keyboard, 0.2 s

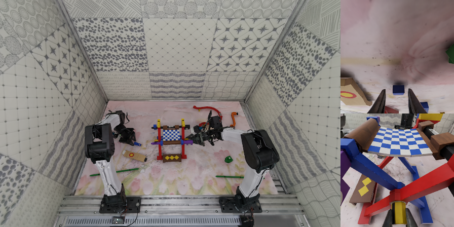R 113 783 442, -94 34 -4, -6 -5 100, 18. L -238 856 462, 35 93 -8, 26 -1 97, 32. Camera 881, 0 77 64, 100 0 0

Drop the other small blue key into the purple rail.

R> x18 L> d2 f4 s1
